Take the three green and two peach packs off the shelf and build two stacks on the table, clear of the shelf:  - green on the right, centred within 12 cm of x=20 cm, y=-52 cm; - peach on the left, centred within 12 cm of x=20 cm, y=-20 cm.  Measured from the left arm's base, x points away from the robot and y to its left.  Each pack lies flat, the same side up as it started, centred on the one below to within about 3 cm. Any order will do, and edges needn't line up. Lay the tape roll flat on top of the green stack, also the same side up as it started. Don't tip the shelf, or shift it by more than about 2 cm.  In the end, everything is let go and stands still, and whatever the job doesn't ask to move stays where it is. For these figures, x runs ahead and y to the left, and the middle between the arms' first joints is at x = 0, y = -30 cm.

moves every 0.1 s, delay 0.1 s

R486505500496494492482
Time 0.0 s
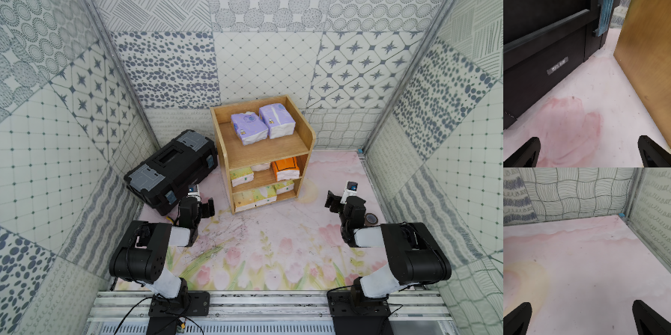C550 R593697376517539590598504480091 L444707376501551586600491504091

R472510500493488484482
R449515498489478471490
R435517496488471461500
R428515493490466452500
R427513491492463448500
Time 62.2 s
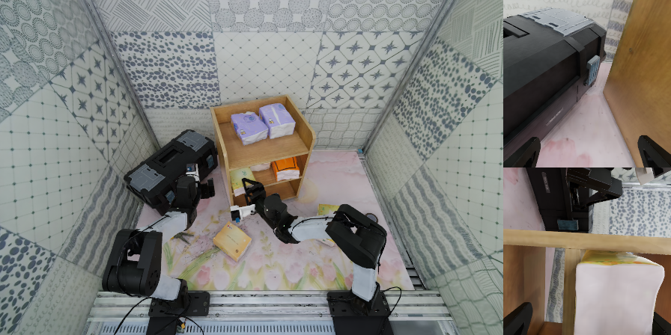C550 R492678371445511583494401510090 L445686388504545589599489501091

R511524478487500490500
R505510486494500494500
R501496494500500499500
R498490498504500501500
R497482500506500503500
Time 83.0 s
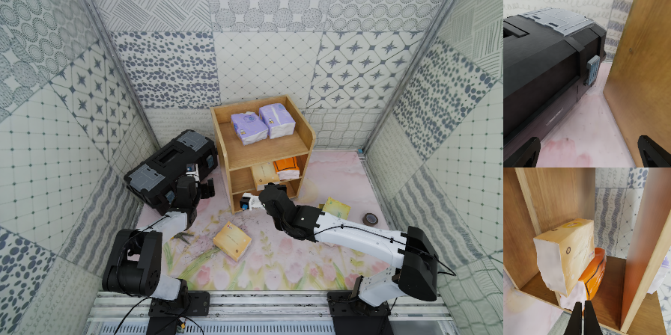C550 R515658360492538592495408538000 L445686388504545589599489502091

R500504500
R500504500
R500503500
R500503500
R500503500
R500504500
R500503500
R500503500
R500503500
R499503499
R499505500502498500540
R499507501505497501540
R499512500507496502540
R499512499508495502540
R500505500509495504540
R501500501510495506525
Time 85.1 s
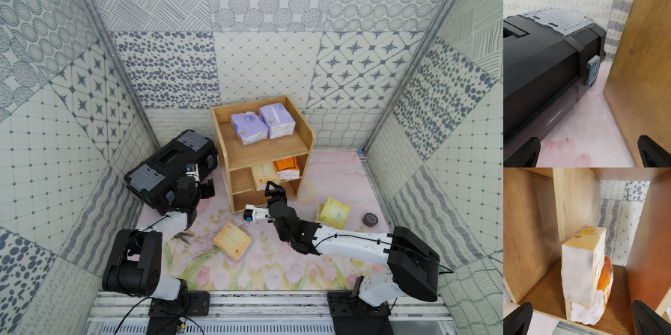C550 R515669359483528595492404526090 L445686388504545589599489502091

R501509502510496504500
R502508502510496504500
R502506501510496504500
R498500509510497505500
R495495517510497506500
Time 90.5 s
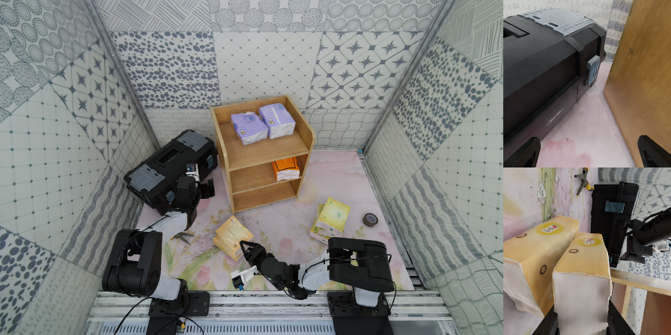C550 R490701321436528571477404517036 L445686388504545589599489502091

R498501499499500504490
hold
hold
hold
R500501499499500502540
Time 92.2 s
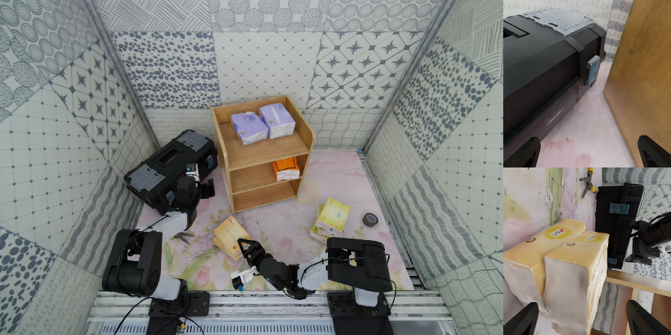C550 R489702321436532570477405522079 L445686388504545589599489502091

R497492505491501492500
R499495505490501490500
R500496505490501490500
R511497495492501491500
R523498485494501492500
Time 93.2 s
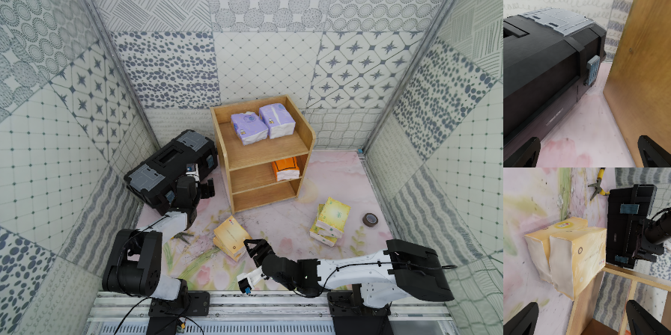C550 R499689316442550564469413539079 L445686388504545589599489502091

R581462552482527507500
R585469541480528509500
R587474532480529511500
R591478521480532515500
R593480514481534518500
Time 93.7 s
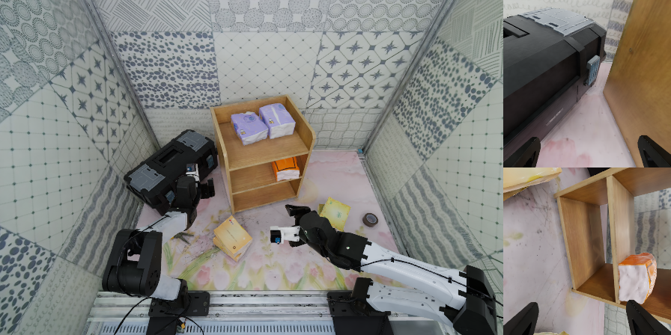C550 R533673337464555575504421561079 L445686388504545589599489502091

R595483504482539522500
R595484498483542525500
R591489491485546528500
R588493488487550530500
R581502488488553532500
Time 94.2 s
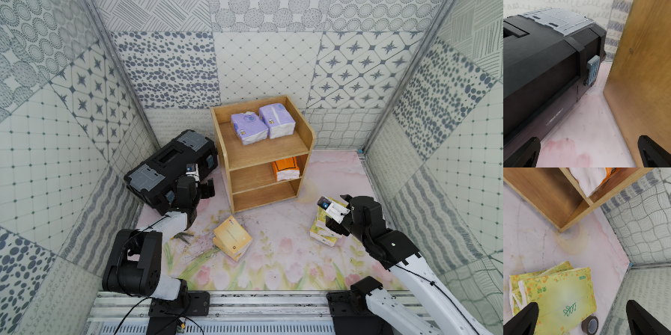C550 R574667342495563578562441551079 L445686388504545589599489502091

R579509492489556534500
R577518503492558534500
R576524513495559534500
R570538522496555530500
R566546528497552526500
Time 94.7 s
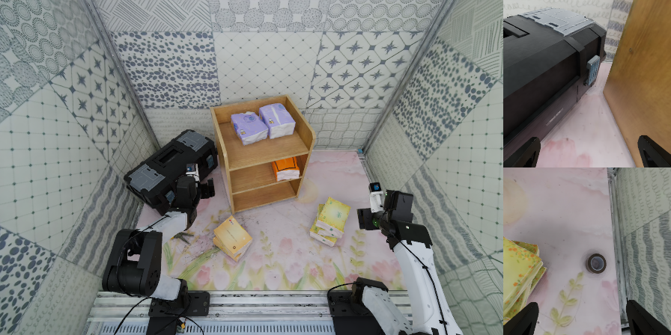C550 R608678342524580555597478489079 L445686388504545589599489502091

R552552529497543521500
R542555527497536517500
R528538524501526510500
R519524520503518506500
R513502517506511501500
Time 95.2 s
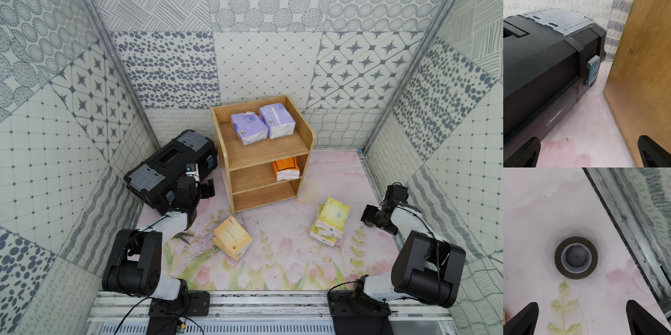C550 R623706347520594526583497445079 L445686388504545589599489502091

R511492514506506499500
R509488511505504498500
R508488508504502498500
R507490506503501498500
R507490505503501498500
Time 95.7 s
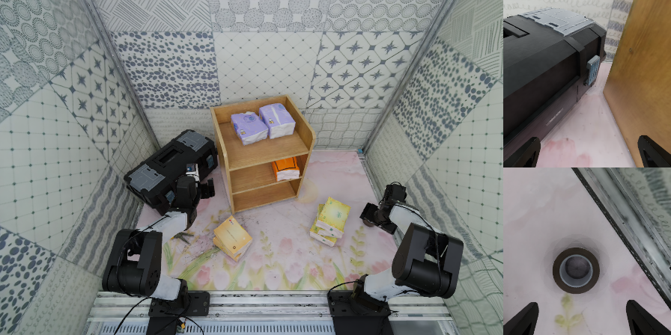C550 R625708350521594528579500439079 L445686388504545589599489502091

R506491505
R505493503
R503496501
R502498500
R501498500
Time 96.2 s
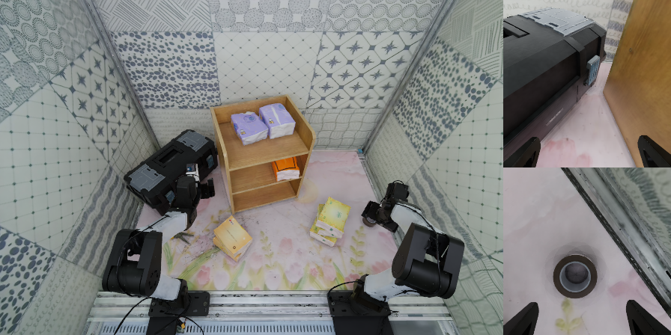C550 R626706351522593529579501438079 L445686388504545589599489502091

hold
hold
hold
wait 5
R499508509500494500500
R498516518500489500500
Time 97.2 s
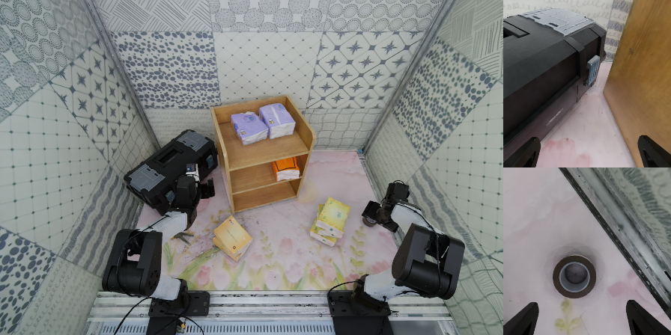C550 R627705351523593530579500439079 L445686388504545589599489502091

R498529516499490501500
R497540510497493502500
R498536508499496502500
R498532508500497502500
R496523505500497502500
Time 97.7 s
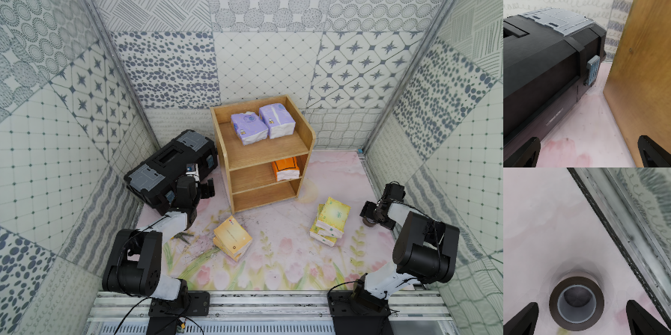C550 R629713356523592531583499444079 L445686388504545589599489502091

R495517502500498502500
R493514497499498503500
R492514495497498503500
R491516493496498504500
R491516492496498504500
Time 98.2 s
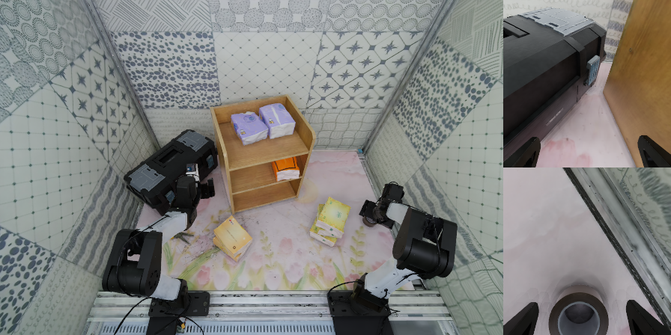C550 R630715359524591534583499444079 L445686388504545589599489502091

R492514492496498504500
R494510495497499503500
R497504499
R498501499
hold
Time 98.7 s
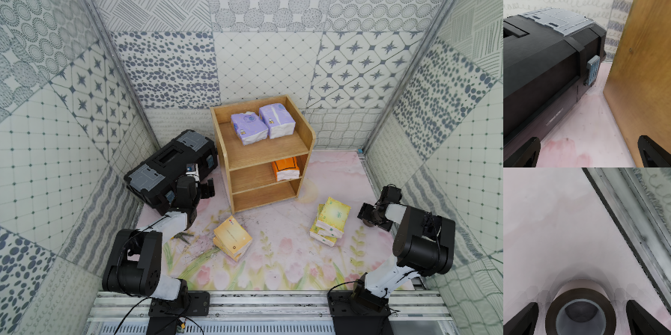C550 R628718357520593531584500445079 L445686388504545589599489502091

hold
R500500499500500500495
R500500499500500500495
R500499499500500500490
R500500499500500500490
R500500499500500500490
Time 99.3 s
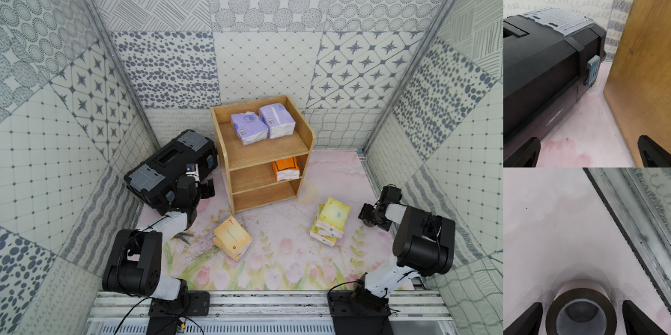C550 R628718357520593531584500445069 L445686388504545589599489502091

R500499500500500500490
R499499500500500500490
R500499500500500500490
R500499500500500500490
R500499500500500500495
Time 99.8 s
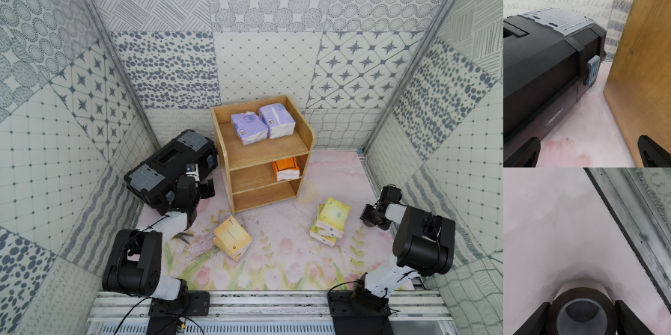C550 R628718357520593531584500445056 L445686388504545589599489502091

R500499500500500500495
R500499500500500500495
R500499500500500500505
R498479497501500499500
R497459493
R484434494504496499500
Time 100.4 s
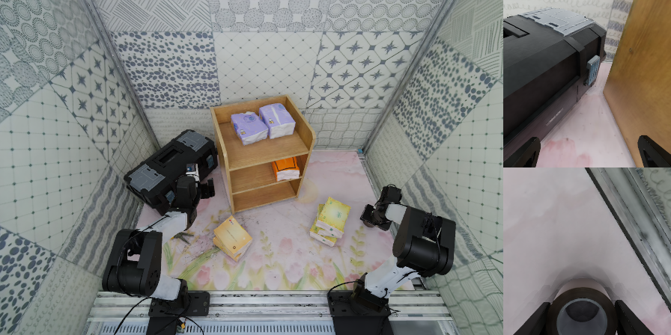C550 R627717356519593530584500445056 L445686388504545589599489502091

R473418498506492499500
R465410492504489497500
R462411480500489496500
R453421470495483495500
R444431465491477493500
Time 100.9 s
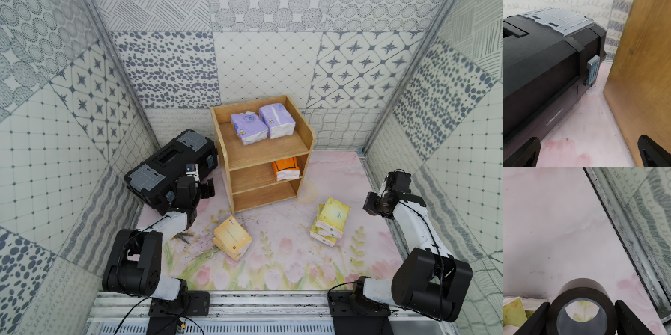C550 R615683354519589541590501456056 L445686388504545589599489502091

R426455468490467496500
R415473471490460499500
R423496477492462502500
R434506484495467504500
R462514495498480503500
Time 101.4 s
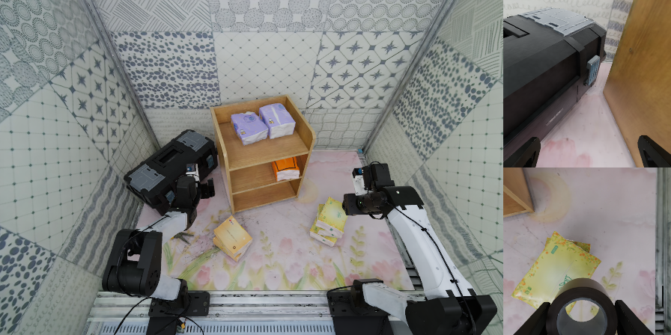C550 R584669344501592539600498503056 L445686388504545589599489502091

R481522501500490502500
R494525508502497501500
R497524513504499501500
R497520517505499501500
R496518518505499501500
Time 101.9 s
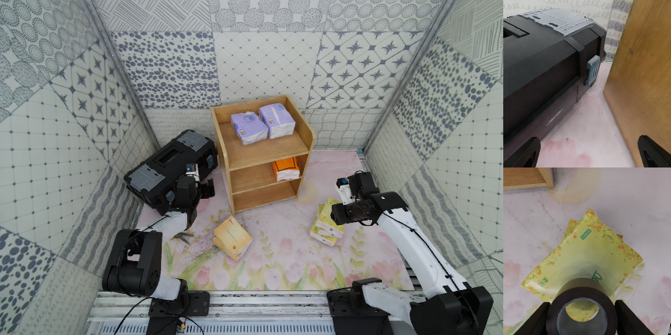C550 R578679341495594533599500515056 L445686388504545589599489502091

R496510517505499501500
R497504514505499501500
R498500512504500501500
R499501508
R498501507
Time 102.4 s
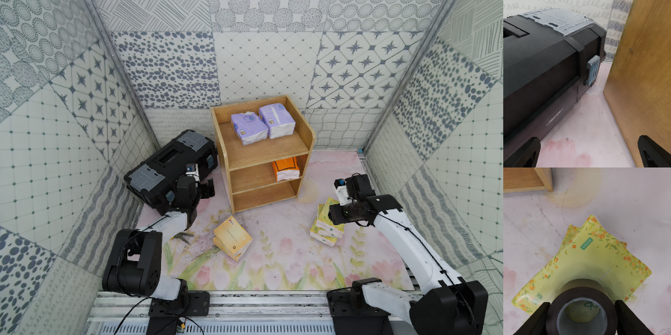C550 R577683344494594535599500515056 L445686388504545589599489502091

R498500507
R499501506
R499501504
hold
hold
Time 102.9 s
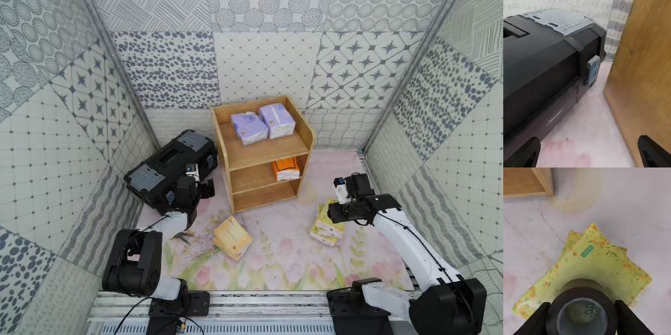C550 R577683346494593537599500516056 L445686388504545589599489502091

hold
hold
R501500499500500500524
R501500499500500500524
R500500499500500500515
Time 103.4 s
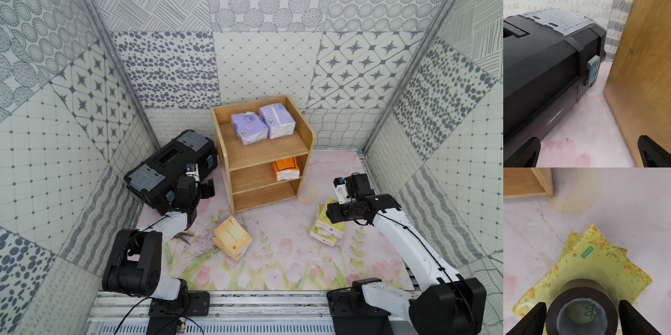C550 R577683346494593537599500516072 L445686388504545589599489502091

hold
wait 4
R501479494
R502458487502500500500
R504437479501500500500
R505425473
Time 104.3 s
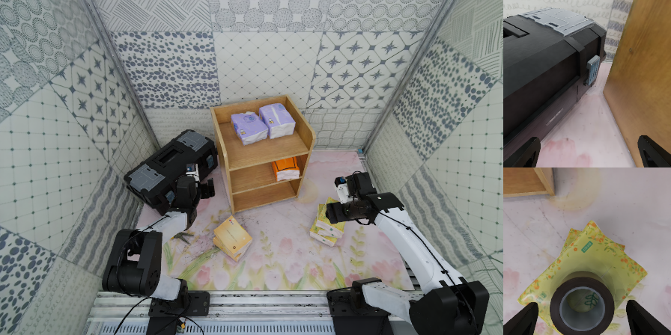C550 R577677344494593537599500516079 L445686388504545589599489502091

R506442471
R505464472494500499500
R504487477492500499500
R503496484493500499500
R502499491496500499500
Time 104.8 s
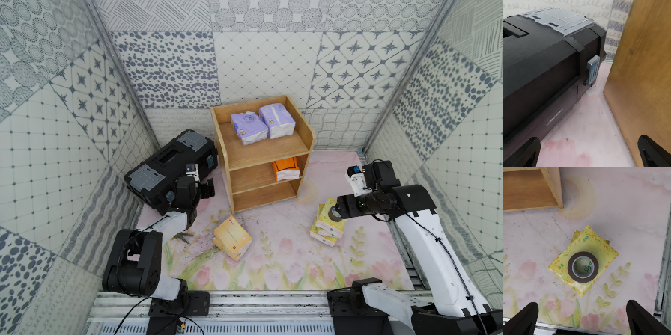C550 R578658338493592540599500516079 L445686388504545589599489502091

R501498495
R501496498
R501496499
R501496500
R500497500
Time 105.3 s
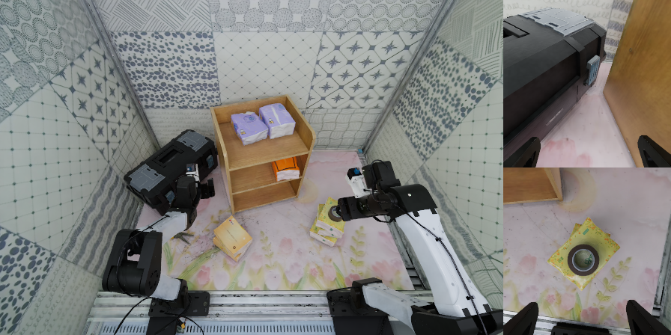C550 R578658336494593537599501516079 L445686388504545589599489502091

hold
hold
hold
hold
hold
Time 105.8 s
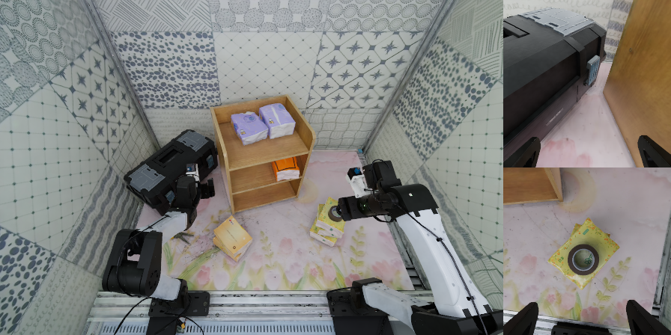C550 R578658336494593537599501516079 L445686388504545589599489502091

hold
hold
hold
hold
hold
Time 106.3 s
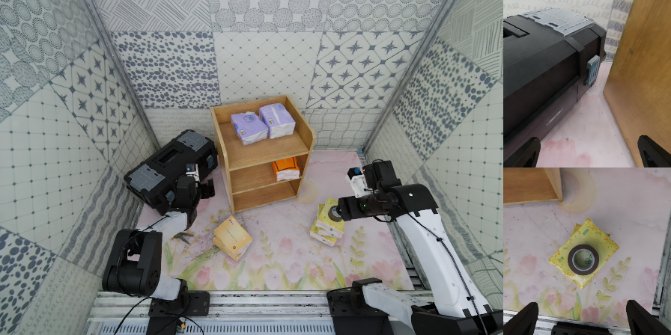C550 R578658336494593537599501516079 L445686388504545589599489502091

hold
hold
hold
hold
hold
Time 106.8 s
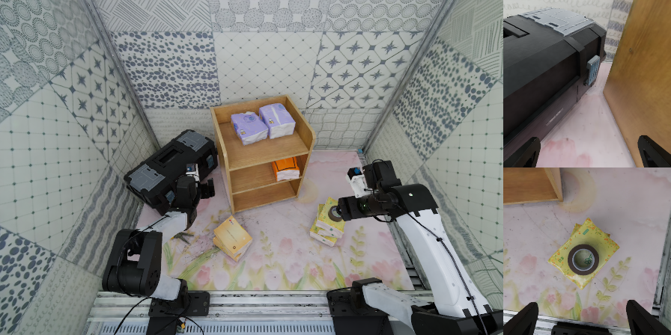C550 R578658336494593537599501516079 L445686388504545589599489502091

done
